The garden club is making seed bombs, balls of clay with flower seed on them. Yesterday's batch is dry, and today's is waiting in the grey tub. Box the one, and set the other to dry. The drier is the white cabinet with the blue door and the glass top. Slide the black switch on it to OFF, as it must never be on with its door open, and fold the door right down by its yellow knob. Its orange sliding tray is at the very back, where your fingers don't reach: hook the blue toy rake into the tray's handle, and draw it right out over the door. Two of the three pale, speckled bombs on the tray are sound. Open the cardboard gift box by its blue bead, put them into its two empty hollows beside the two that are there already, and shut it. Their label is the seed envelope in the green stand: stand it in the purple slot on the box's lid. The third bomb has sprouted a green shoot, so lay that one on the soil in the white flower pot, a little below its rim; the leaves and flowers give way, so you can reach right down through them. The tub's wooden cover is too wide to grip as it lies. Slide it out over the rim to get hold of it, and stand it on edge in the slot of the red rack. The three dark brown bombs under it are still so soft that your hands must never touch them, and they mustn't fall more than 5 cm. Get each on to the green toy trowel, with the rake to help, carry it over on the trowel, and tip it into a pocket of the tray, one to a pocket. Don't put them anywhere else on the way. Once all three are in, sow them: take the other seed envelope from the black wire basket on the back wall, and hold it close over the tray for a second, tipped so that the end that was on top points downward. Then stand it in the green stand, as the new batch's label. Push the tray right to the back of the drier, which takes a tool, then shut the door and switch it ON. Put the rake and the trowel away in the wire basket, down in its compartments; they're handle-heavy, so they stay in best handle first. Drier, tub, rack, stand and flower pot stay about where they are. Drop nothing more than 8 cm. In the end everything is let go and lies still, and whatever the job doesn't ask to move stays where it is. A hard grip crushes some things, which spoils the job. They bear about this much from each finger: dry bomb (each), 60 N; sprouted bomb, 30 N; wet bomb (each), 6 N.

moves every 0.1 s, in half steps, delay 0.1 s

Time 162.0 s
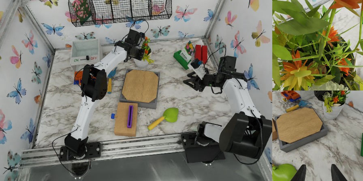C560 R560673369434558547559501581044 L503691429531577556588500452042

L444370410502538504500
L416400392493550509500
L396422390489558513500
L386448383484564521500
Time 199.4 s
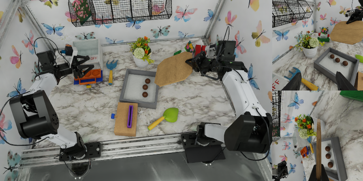C560 R561658384449558563556578473006 L442655383587514547548498412060

R574462521505492442494
R576466525506492440494
R578468529506492440494
R579474534506494440494
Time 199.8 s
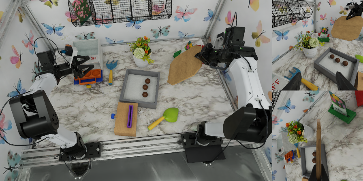C560 R572651388465570563576560475006 L442655383587514547548498412060

R581476538506494440494
R582480542506496440494
R582480544506496438494
R584480548508496438494
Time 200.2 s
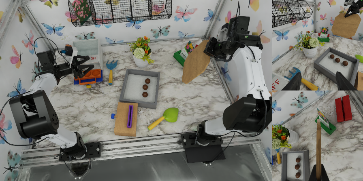C560 R583649393485577562590537477006 L442655383587514547548498412060

R586476552508496438494
R582478566509496445494
R579480580509498449494
R560482568511498463494
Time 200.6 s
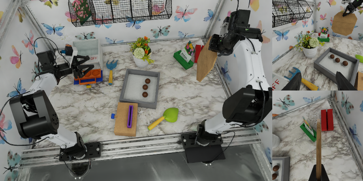C560 R593649399504580561597512479006 L442655383587514547548498412060

R547484579512498475494
R536484588513500485494
R533486603515500491494
R530494607513500495494
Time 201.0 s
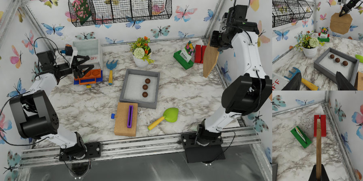C560 R598650409511580559598501480006 L442655383587514547548498412060

R528498605513500495494
R531496603512500497494
R529498595510500497494
R528498585508500497494
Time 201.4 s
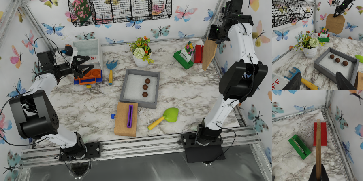C560 R601654423512580559598501480006 L442655383587514547548498412060

R522498566506500497494
R519496554506498497494
R518494546508498497494
R516490542508500497494
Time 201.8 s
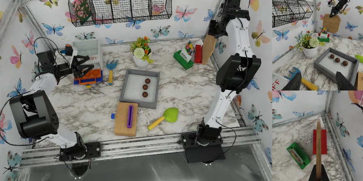C560 R603655433512579560598501479006 L442655383587514547548498412060

R517490538508500497494
R515490536508500497494
R515492534508500497494
R515494534508500497494
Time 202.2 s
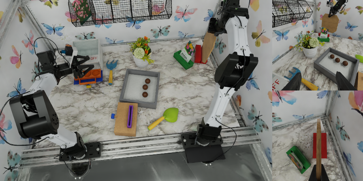C560 R604655437512579561598501480006 L442655383587514547548498412060

R515494534508500497494
R515494530508500497494
R514492523508500497494
R512492519508500497494
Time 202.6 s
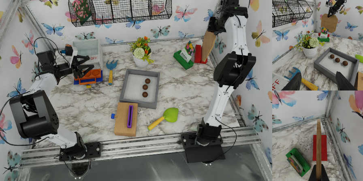C560 R605655439512578561598501480006 L442655383587514547548498412060

R512490517508500497494
R512490517508500497494
R512490517508500497494
R512490517508500497494
R512490517508500497494
R512490517508500497494
R510492517508500499494
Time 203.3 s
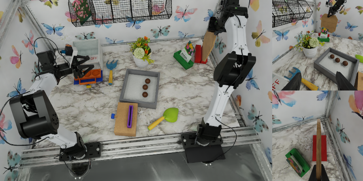C560 R605655440512578561598501479006 L442655383587514547548498412060

R505492513506500499494
R501494508
R497494506
R497496506
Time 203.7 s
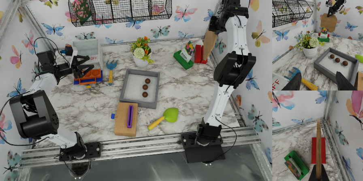C560 R606655441513577563598500479006 L442655383587514547548498412060

R498498504
hold
hold
hold
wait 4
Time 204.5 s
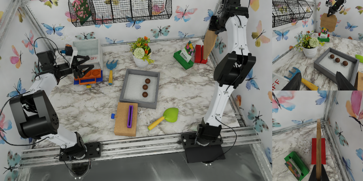C560 R607654441513576564598500479006 L442655383587514547548498412060

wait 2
R501514506498498502494
R505526513496498502494
R503524512
R505524513496500502494
R505516509
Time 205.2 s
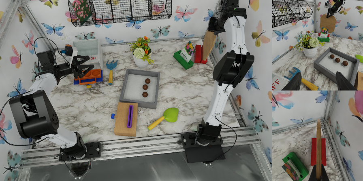C560 R607658443513577562598500480006 L442655383587514547548498412060

R505512509498500502494
R504508504
R506508505
R504512502
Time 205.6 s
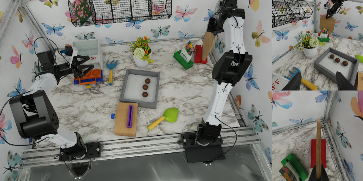C560 R607660445513577562598500480006 L442655383587514547548498412060

R506514503
R506514505496500504494
R506512505
R502508500
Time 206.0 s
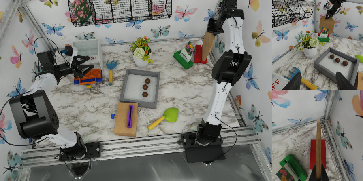C560 R608662447513578561598500479006 L442655383587514547548498412060

R499508492
R497504490
R497506490
R499506490
R497504490
R497506490
R499504490
R499504490
R497506490
R497504490
R499504490
R499504490
R499504490
R499504490
R499504490
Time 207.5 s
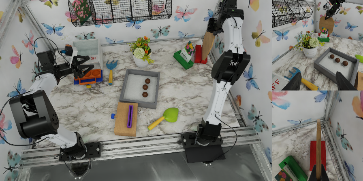C560 R609663448513578562598500479006 L442655383587514547548498412060

R499504492
R499502494
hold
hold
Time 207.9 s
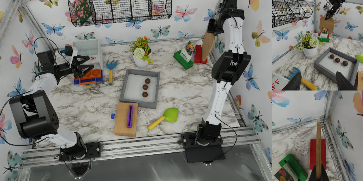C560 R609663447512579560598501479006 L442655383587514547548498412060

hold
R498500502502500500494
R497500506
R497508506504500498494
R499512508
R499518506
R498502504508500499494
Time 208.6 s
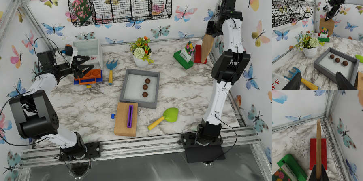C560 R608668447511580558598501479006 L442655383587514547548498412060

R499492506510500497494
R498484502512500497494
R499474506514500497494
R499474508514500497494
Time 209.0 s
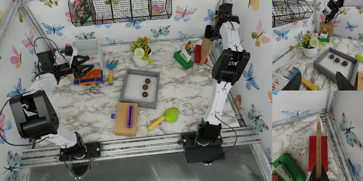C560 R608675447511582557598501479006 L442655383587514547548498412060

R499476510512500497494
R499482508508500499494
R499486506506500499494
R499492508506500499494
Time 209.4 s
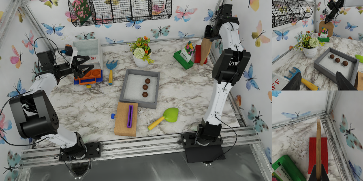C560 R609675448511580558598501479006 L442655383587514547548498412060

R501498510
R501498508
R499500506
hold
hold
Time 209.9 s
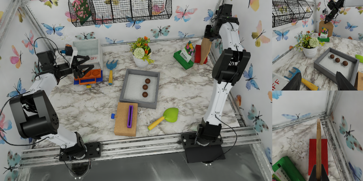C560 R609675449512580559598501479006 L442655383587514547548498412060

hold
R500500502502500500540
R500500504502500500540
R498500500500500500531
R498502496496500502506
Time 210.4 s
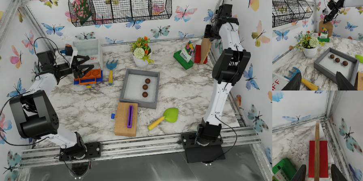C560 R609674450512578562598501479045 L442655383587514547548498412060

R497506492
R497506492
R497506492
R497506492
R497506492
R497506492
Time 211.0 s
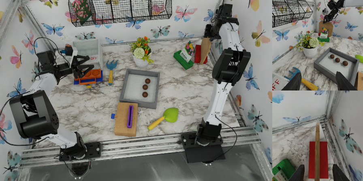C560 R609674450512578562598501480049 L442655383587514547548498412060

R497506492
R497508492
R490480455498502500500
R484454418
R465442380500504500500
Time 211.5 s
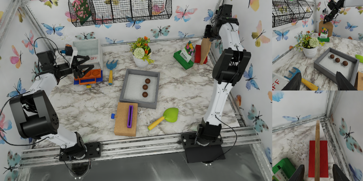C560 R608675447512579560598501480049 L442655383587514547548498412060

R455418375508506499500
R442442370506512501500
R428480373498516504500
R418516368485524511500
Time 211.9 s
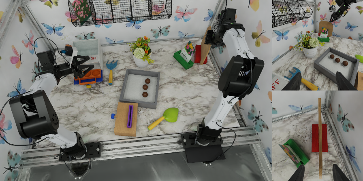C560 R601666425512579560597502478049 L442655383587514547548498412060

R420532362475532514500
R423528358468538515500
R425522352466542515500
R428522351466544515500
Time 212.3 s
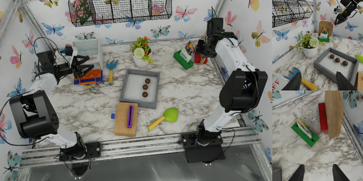C560 R585668407512584552595506469049 L442655383587514547548498412060

R430526349464546515500
R432530349464546515500
R432534351464548515500
R434540351464548515500
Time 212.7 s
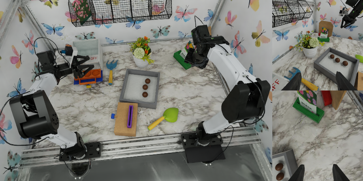C560 R570670388509591540588511454049 L442655383587514547548498412060

R435542355465548513500
R437548360465546513500
R434550363464546515500
R434558363464546517500
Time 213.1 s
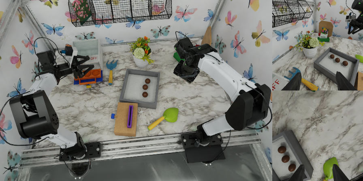C560 R555676369505596526578512439049 L442655383587514547548498412060

R432560367466544517500
R432564369466544517500
R431566375468544517500
R445568378469534509500
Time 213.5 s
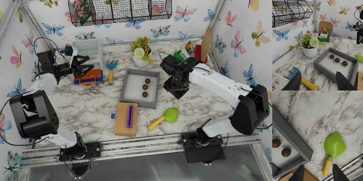C560 R541686350497599511567510427049 L442655383587514547548498412060

R457570377470522501500
R482546416478514498500
R500524452486512495500
R512508481493512493500
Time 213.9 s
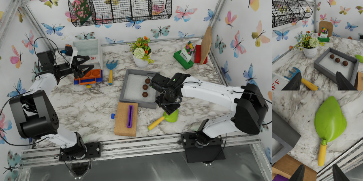C560 R532695334493600499563504422049 L442655383587514547548498412060

R519504486493508491500
R524506484493506489500
R524506484493504489500
R526506484493504487500
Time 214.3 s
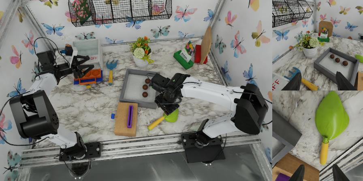C560 R531695334490600499560505420049 L442655383587514547548498412060

R526506484493502487500
R526506482493502487500
R526506482493502487500
R526506482493502487500
R528506484493502487500
R528506484493502487500
R526506484493502487500
R526506484493502487500
R526506484493502487500
R526506484493502487500
R526506484493502487500
R526506484493502487500
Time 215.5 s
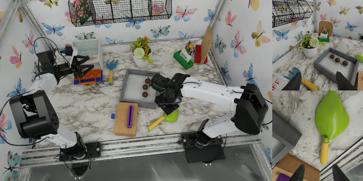C560 R531695334491600499559505420049 L442655383587514547548498412060

R521506486495500489500
R517504492497500492500
R511504495
R506502499
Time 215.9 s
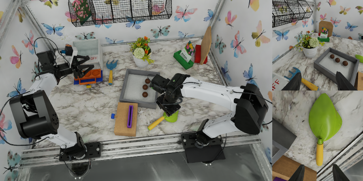C560 R533695332494600497559501419049 L442655383587514547548498412060

R506502501
R506502501
R488526503504502502500
R471550505507504507500
R471546507507504507500
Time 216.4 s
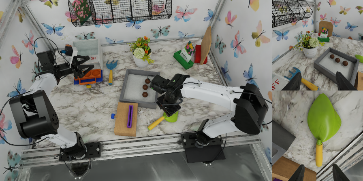C560 R534697332495600496558500419049 L442655383587514547548498412060

R469548507507502507500
R471544507507500507500
R480542502506500505500
R486540503506500505500
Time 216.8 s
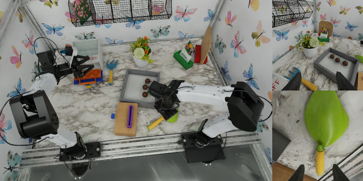C560 R532705331494600496558500418049 L442655383587514547548498412060

R485532507506500505500
R487530507506498505500
R487520507506498503500
R491518505504498502500
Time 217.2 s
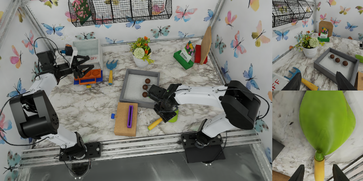C560 R531710330494600497558501418049 L442655383587514547548498412060

R496516504502498500500
R502518502
R504520500500498496500
R504518500
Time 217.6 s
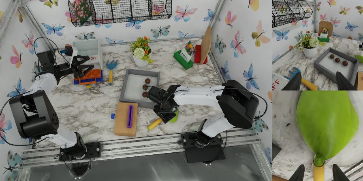C560 R531713330494600496558500418049 L442655383587514547548498412060

R502516502
R500512502
R497508506
R495504506
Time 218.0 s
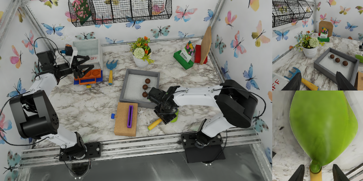C560 R532714329495600496558499418049 L442655383587514547548498412060

R497504506
R498504504
R498504504
R498504504
R498504504
R498504504
R498504504
R500502504
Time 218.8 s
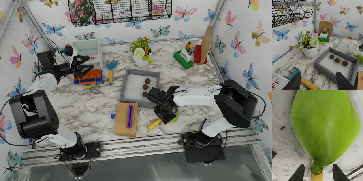C560 R532715329495600496558500418049 L442655383587514547548498412060

hold
hold
hold
R500500500500498498460
R500500500500498498460
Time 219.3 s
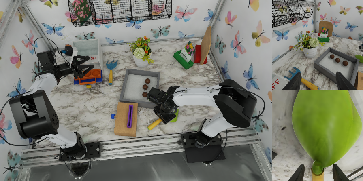C560 R532715330495600497558500418040 L442655383587514547548498412060

R500500500500500500469
R500500500500500500481
R500500500500500500481
R500500500500500500481
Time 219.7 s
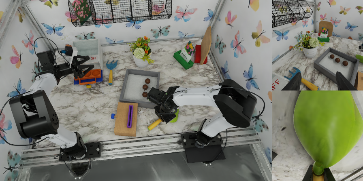C560 R532715330495600497558500418019 L442655383587514547548498412060

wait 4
R525452488493498489490 L504490502495494493495
R550406477486496481490 L508480505489490485495
R535364489491492489490 L512478501486486481500
R512342503498490504490 L516472498488486481500
R477350530508480527490 L518464496490486481500
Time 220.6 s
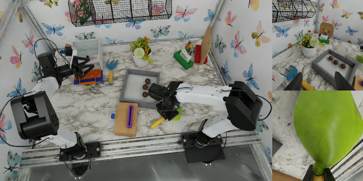C560 R534702329498600495560497420019 L442656383586512550551487415056

R452362546514472545490 L518464498488484479500
R428376562520466562490 L520466496481478472500
R411382570525460573490 L525466494475474466500
R403382575531458579490 L527466492472472459500
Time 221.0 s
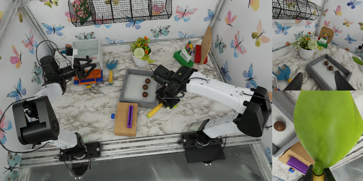C560 R527683338478598502565516426019 L446655381583508555554471421056

R394376579534458584490 L527466492470470457500
R392368580538458588490 L525470494466468457500
R392360582542456590490 L525472492464466454500
R394364584544456590490 L523474492464464454500
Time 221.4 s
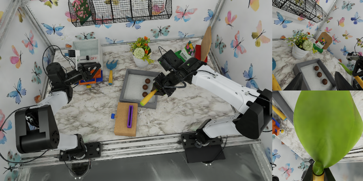C560 R516670350447584508564546439019 L452654378578505562554445436056

R395368587546458591490 L521480494464462454500
R402378581546460587490 L517482494464462454500
R411380576546460585490 L514486495462460454500
R421392567543462576490 L513490493460460454500
